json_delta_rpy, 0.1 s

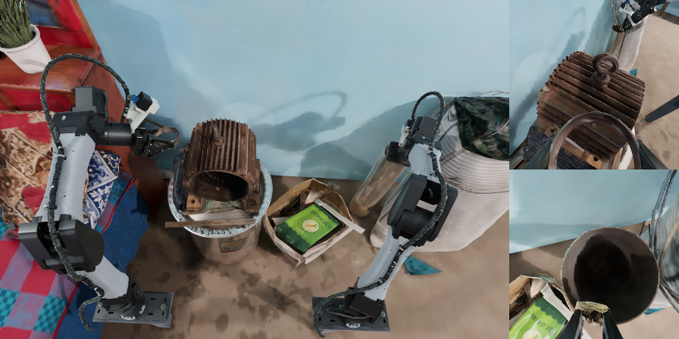R 493 -510 493, 48 -13 -87, -26 -96 0, 19. L 371 213 726, 34 -81 -48, -87 -46 17, 66. Camera -119 -26 1373, 52 0 -85, 3 -100 1

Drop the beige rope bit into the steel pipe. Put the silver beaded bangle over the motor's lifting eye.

{"right": {"position": {"x": 1.8, "y": -1.0, "z": -1.1}, "grip": 0.06}, "left": {"position": {"x": 1.2, "y": -1.6, "z": 0.4}, "rotation": {"roll": 0.0, "pitch": -0.6, "yaw": -0.8}, "grip": 0.59}}
